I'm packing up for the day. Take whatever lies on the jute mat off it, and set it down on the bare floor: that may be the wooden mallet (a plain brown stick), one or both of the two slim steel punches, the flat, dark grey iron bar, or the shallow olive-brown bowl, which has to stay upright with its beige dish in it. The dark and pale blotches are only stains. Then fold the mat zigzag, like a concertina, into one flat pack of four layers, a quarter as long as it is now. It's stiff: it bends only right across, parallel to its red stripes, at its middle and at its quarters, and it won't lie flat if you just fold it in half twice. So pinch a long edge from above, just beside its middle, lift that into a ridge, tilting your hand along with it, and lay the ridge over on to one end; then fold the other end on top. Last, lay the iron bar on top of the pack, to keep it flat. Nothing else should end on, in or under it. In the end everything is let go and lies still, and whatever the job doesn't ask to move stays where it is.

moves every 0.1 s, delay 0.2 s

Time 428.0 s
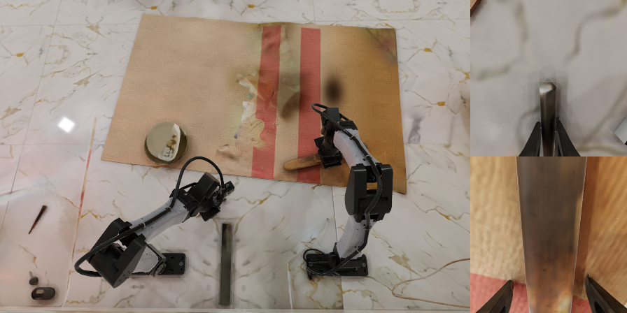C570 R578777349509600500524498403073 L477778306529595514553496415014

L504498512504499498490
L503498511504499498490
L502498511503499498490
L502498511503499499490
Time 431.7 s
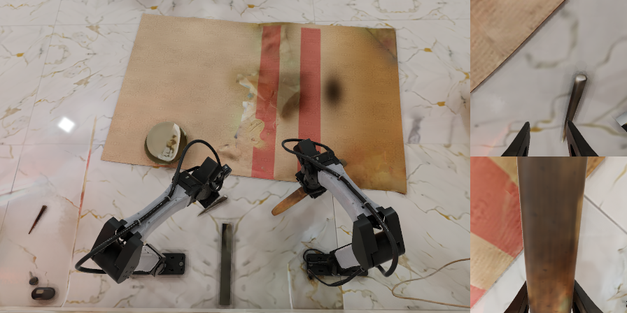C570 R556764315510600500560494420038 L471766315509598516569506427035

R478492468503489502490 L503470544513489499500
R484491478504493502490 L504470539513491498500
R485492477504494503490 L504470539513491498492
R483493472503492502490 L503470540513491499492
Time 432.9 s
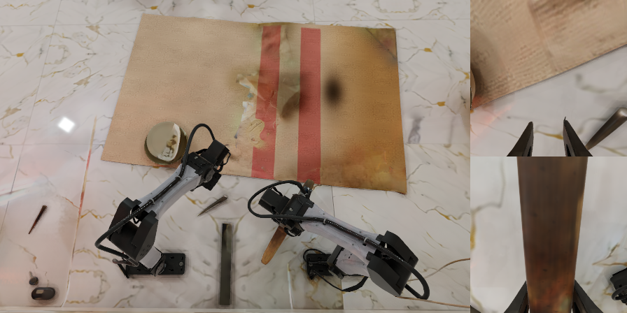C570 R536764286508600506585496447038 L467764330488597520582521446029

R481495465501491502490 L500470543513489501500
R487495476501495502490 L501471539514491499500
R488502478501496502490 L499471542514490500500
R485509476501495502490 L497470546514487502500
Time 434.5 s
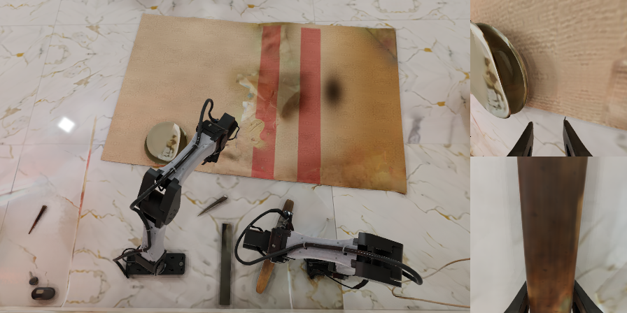C570 R527775270506600507593497462038 L460762351458589517587545478029

R500503500 L498475532513494500500
R500503500 L498475532513494499500
L498475529513495499500
L499476526512496498500
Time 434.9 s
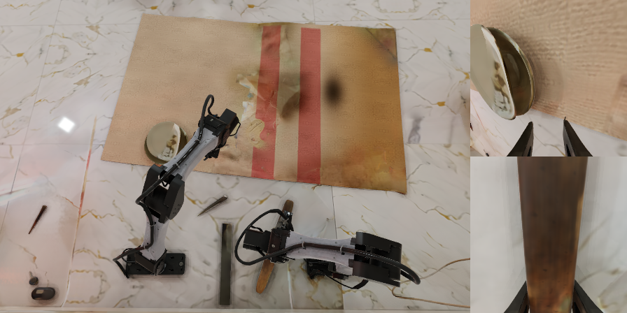C570 R527777270506600507593497462038 L459761354454587516586548483029

L500476523512498497500
L501476523512499497500
L501476522512499497500
L500476522511499497500
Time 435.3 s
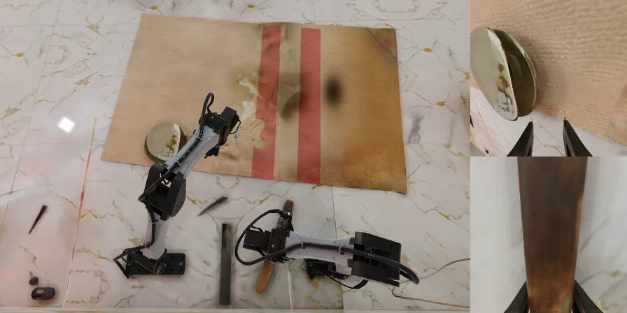C570 R527777270506600507593497462038 L459761355453587516586549485029

L501479519510499497500
L501484513507499498500
L501489506504500498500
R499498500 L501492503503500499500
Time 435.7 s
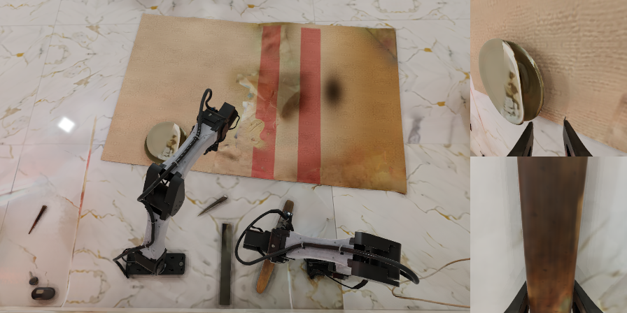C570 R528777270506600507593497462038 L459757360454586521587549490028

L501494501
L500494500
L501494500
L501494500
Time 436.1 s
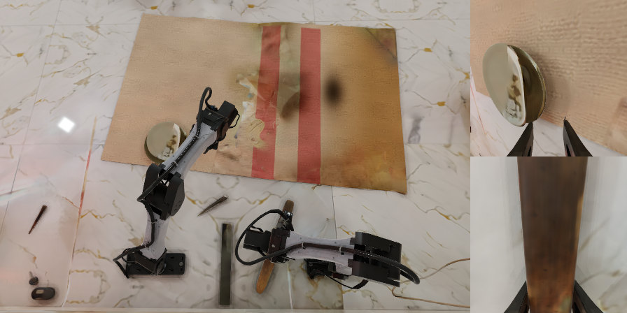C570 R527777270506600507593498462038 L459757361454586522587549490028

L501495500
L501498500
hold
hold
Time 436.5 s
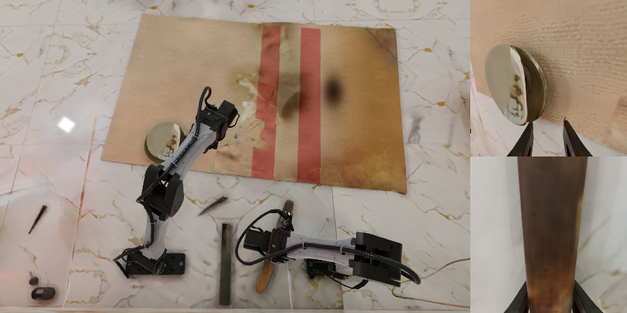C570 R527777270505600507593498462038 L459755361454586523587549491028

hold
R500500500500500500523
R500500500500500500523
R500500500500500500519
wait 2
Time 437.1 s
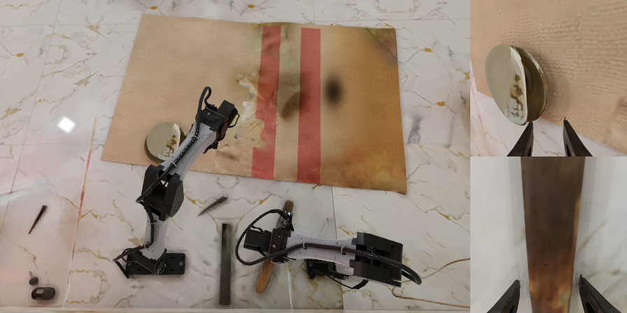C570 R527776270505600507593498462059 L459755361455586523587548491028

hold
R500489500
R500477500
R496463503501498501500
R488454508501495505500
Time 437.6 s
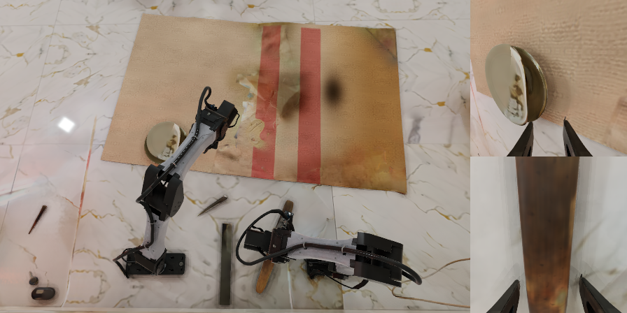C570 R530775269509599506592494462059 L459755361455586523587548491028

R489461508501495505500
R491470515501488504500
R494475521500483502500
R496482527499477501500
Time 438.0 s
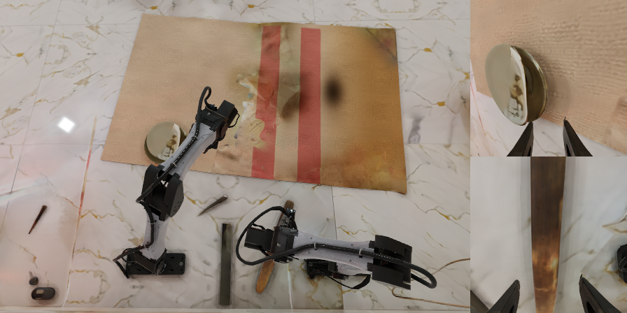C570 R528763270506600507594497466059 L459755361455586523587548491028

R495487528499472501500
R497493528499469501500
R497495528499468500500
R498497528498468499478
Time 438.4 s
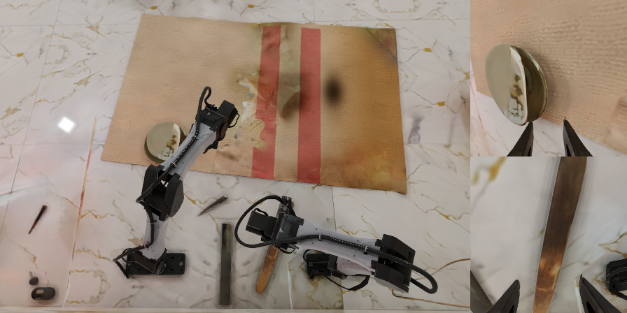C570 R529759279504600507599497485059 L459755361455586523587548491028

R495498529498467500478
R495498530498467500490 L496506501
R495498530499467501500 L492512503
R495498530499467501500 L487519501
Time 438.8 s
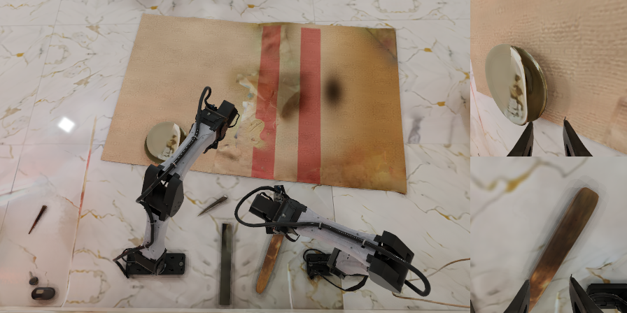C570 R530760287504600506599495513038 L459755362455586525587548492028

R495498530499467501500 L480525498496500502500
R495498531498468501500 L477525499495501502500
R495498531498468501500 L478524498495501502500
R495498531499468501500 L482519497495502502500
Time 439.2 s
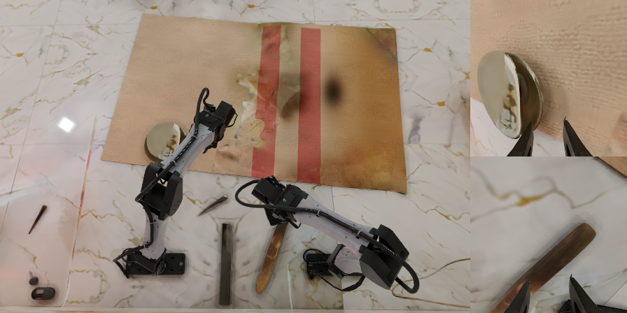C570 R531760296503600505592495540038 L457761364456586526588547494028

R495499531499468501500 L485517494495502502500
R495499531499468501500 L488515494495502502500
R496499532499468501500 L488514493495502502500
R496499532498468501500 L488513494496501501500
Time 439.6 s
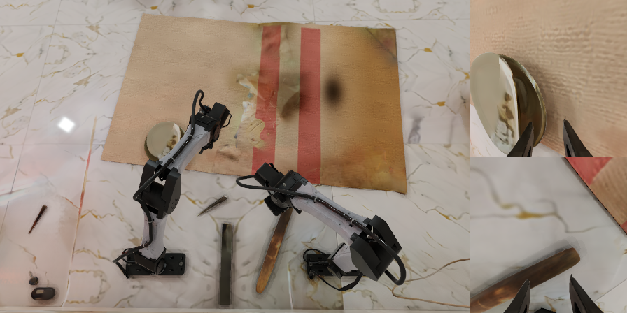C570 R531760305503600504577495564038 L453766365456586526588547494028

R497499532498468501500 L487514493496501501500
R498500531498468501500 L488513493496501501500
R498500530498469501500 L488513493496501501500
R499501527497470501500 L489512493496501501500
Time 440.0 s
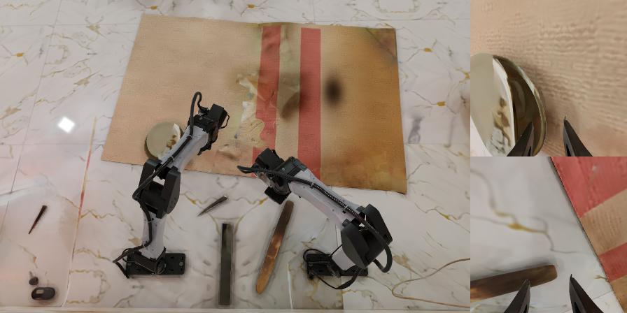C570 R531760315502600504556496583038 L451769365456586526588547494028

R499501524497473501500 L489511493496501501500
R498501520497477501500 L490510493496501501500
R497500514498484501500 L491508493496501501500
R497501513498487501500 L492508492496501501500
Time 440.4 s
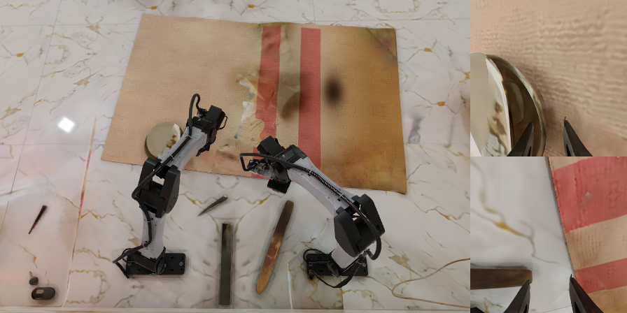C570 R531760322502600502534497594038 L450771366456586526588547494028

R498501512498488501500 L492508492496501501500
R499501514498489501500 L492508492496501501500
R499501513498489501500 L491508493496501501500
R499501514498489501500 L491508493496501501500
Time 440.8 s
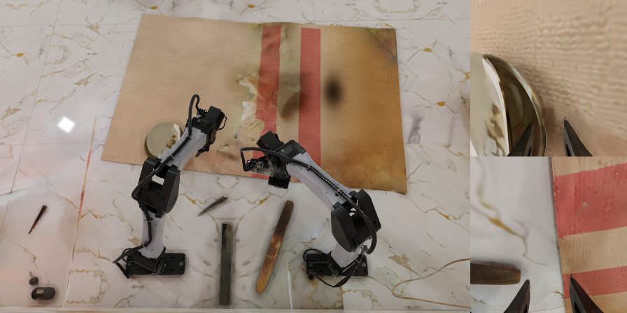C570 R531760325502600502523497597038 L450772365456586526588547493028

R499502512498490501500 L491508493496501501500
R499502509498493501500 L492507493496501501500
R498501507498495502500 L493506493496501501500
R498501506498497502500 L493506492496501501500
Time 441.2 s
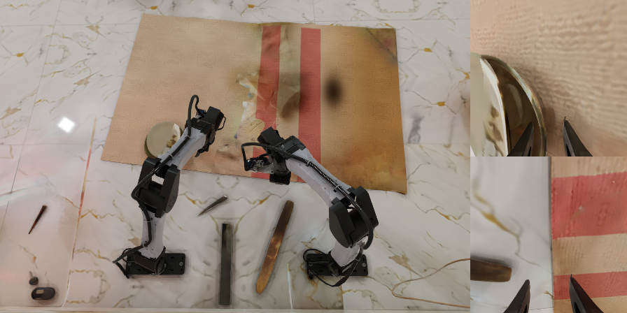C570 R531760327502600502514498599038 L449773366456586526588547493028

R498501505 L493506492496501501500
R498502504 L493506492496501501500
R498502504 L495504495497501501500
R498501504 L498501497
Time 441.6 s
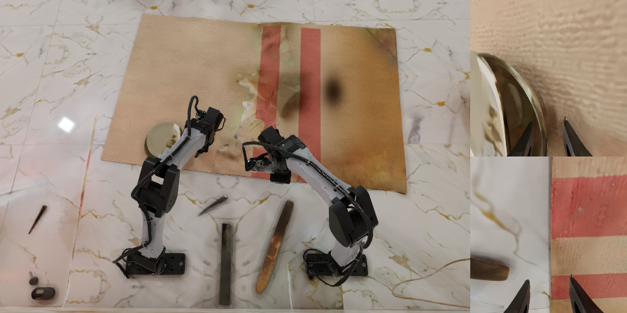C570 R531760328502600502512498599038 L448774364455586525587548492028

R499500502
hold
hold
hold
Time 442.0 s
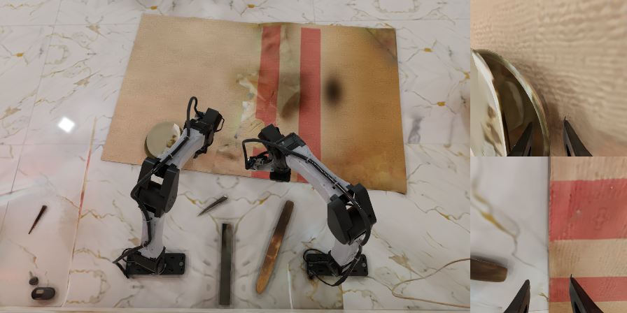C570 R531761329501600500512500599038 L447774364455586524587549491028

hold
hold
L500501499499499499472
L500501499500499499472
L501501500500500499492
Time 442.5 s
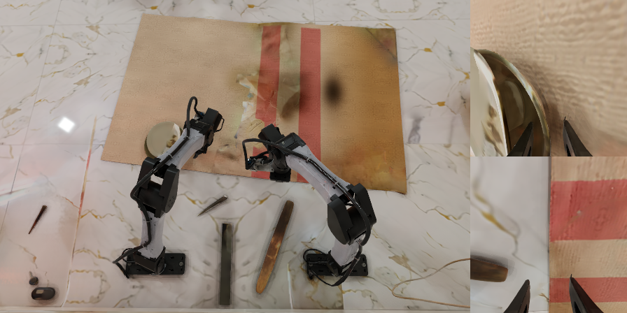C570 R531761329500600500511500599038 L447774364454586524587549491009

L503504500499500499494
L502504500499500499494
L502504500499500499494
L502491500
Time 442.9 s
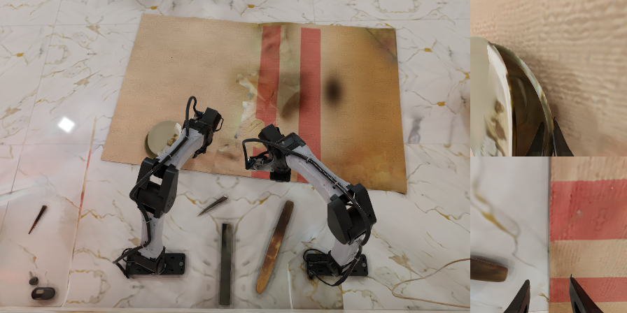C570 R531761329500600500511500599038 L447773364454586524587549491007

L502478499
R496502501 L499467493501499499494
R492503502 L497457490504498499494
R490504501 L495453491506497500494
R487506500 L488460483508495503494
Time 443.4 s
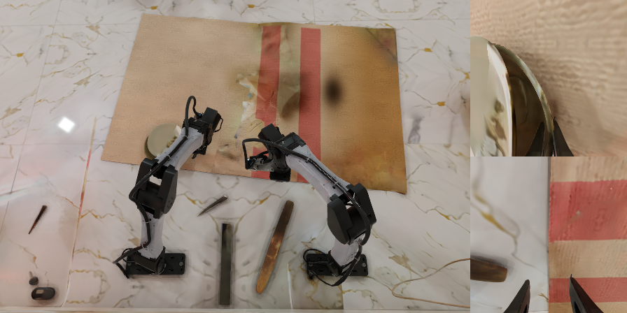C570 R531761329500600500511500599038 L447770359457589518588545488007

R482506500 L484473474508494504495
R478507500 L480482466506493505495
R483505499 L485484478506495505495
R482506499 L486484480507495504495
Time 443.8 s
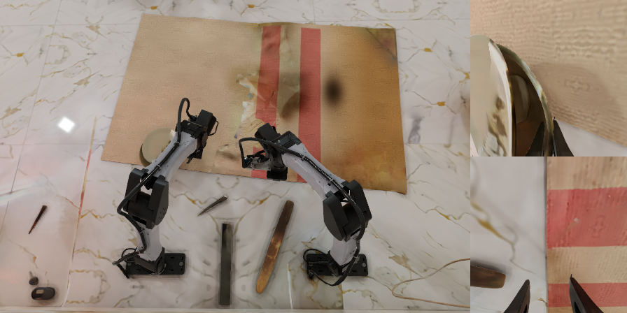C570 R527763330501600499512501599038 L443764349457589515589544492007

R479507500 L485485475508495505495
R474509500 L483487467507494505495
R480508499 L488486478507495505495
R484509499 L487487479507495505495
